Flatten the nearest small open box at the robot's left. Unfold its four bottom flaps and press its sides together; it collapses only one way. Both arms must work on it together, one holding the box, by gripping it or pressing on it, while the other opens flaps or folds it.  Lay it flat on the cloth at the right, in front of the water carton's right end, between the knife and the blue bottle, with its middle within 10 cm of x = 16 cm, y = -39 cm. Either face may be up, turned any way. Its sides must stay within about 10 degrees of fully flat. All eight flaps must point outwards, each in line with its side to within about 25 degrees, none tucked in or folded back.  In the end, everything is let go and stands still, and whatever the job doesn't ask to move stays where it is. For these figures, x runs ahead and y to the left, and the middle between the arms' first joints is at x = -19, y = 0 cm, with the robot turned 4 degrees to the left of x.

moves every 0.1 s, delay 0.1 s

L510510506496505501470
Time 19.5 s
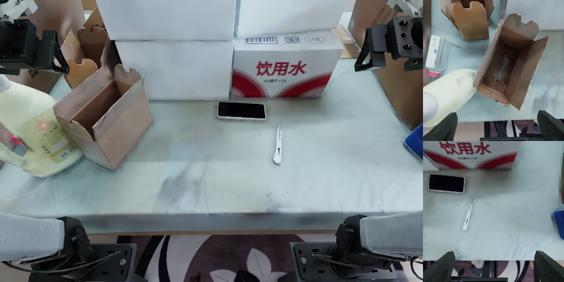C552 R580563344502588547600498499092 L420561341502588548600498501092

L520519512492510502470
L520520513491510502485
L520523514490511503500
L522523515490513504500
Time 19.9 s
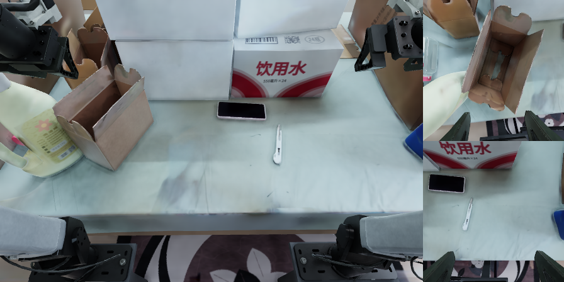C552 R580563344502588547600498499092 L425567345505591540600498492063

L520519512491512503500
L520519513491512504500
L519515513493512504500
L520513515494513504500
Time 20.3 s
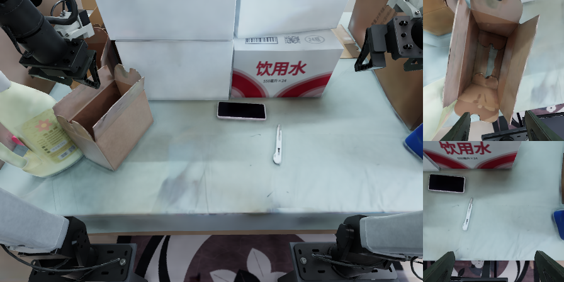C552 R580563344502588547600498499092 L432575349507596527598498481063

L512504512498509503500
L511500511499508502500
L510497510500507502500
L512499511500508502500
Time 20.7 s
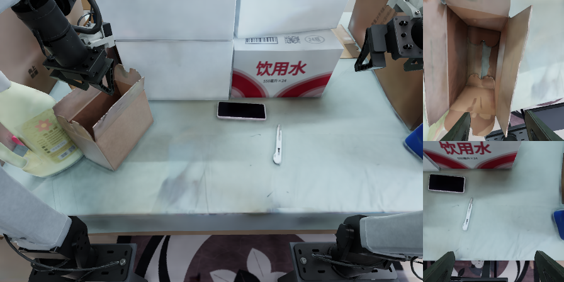C552 R580563344502588547600498499092 L437581351507598518596498473063

L510500511500507502500
L509498510500507501500
L508497509501506501500
L508497509501506501500
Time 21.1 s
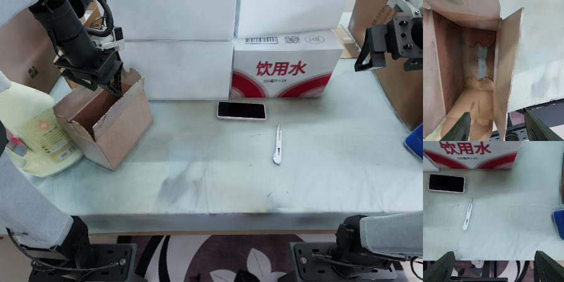C552 R580563344502588547600498499092 L439583353507599514595498468063

L508497509501506501500
L507497509501505501500
L506496507502504501500
L504494506502504501500
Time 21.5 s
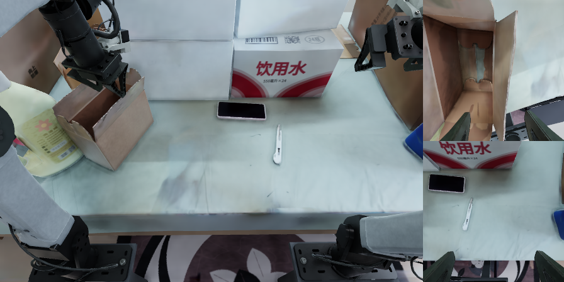C552 R580563344502588547600498499092 L441585354507599511594497465063

L503492505503503500500
L502492505503503500500
L502493505503503500500
L502493505503503500500
